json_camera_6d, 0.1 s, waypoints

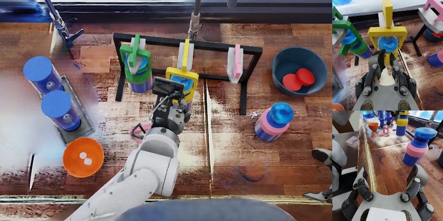R 361 157 807, -92 -26 30, 36 -86 36, 114. L 29 -37 813, 23 -67 71, 97 24 -10, 10. Camera 893, 0 -38 -92
{"right": {"position": [0.361, 0.157, 0.807], "rotation": [-0.164, -0.440, -0.883, 0.357, -0.861, 0.363], "gripper": 0.114}, "left": {"position": [0.029, -0.037, 0.813], "rotation": [0.102, -0.705, -0.702, 0.967, 0.235, -0.096], "gripper": 0.010}}

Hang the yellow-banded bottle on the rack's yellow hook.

{"right": {"position": [0.362, 0.157, 0.806], "rotation": [-0.162, -0.441, -0.883, 0.366, -0.858, 0.361], "gripper": 0.115}, "left": {"position": [0.033, -0.059, 0.823], "rotation": [0.100, -0.703, -0.704, 0.967, 0.236, -0.098], "gripper": 0.000}}
